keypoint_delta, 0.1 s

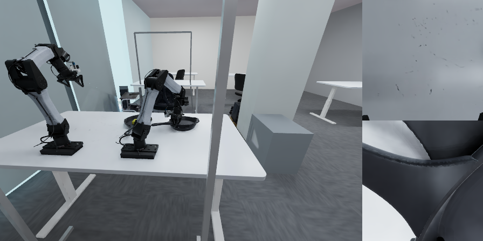R -40 442 927, -10 97 -21, 59 23 77, 19. L -722 159 974, 3 87 49, 100 0 -6, 94. Camera 487, 0 40 92, 100 0 0

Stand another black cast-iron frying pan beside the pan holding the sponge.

R496461499515509529492498501 L500500500505500500496500500
